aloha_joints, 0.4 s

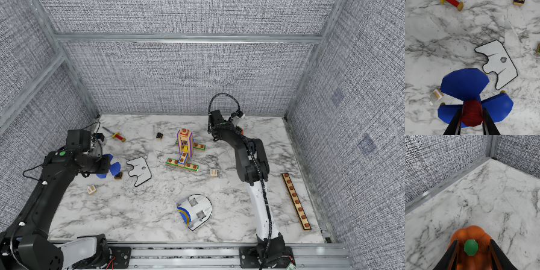R joints 18 140 113 -28 54 49, 581 -255 71, 57 -66 -49, -76 -66 1, 37. L joints 6 69 62 -55 3 5, 289 322 177, 46 0 -89, 0 -100 0, 24. Camera -128 -60 869, 64 -1 -77, 0 -100 1
[0.098, 1.204, 1.085, -0.965, 0.046, 0.083, 0.26, 0.319, 2.452, 1.967, -0.485, 0.935, 0.863, 0.39]

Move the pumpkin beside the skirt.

[0.098, 1.204, 1.085, -0.965, 0.046, 0.083, 0.00, 0.315, 2.456, 1.979, -0.478, 0.914, 0.861, 0.40]
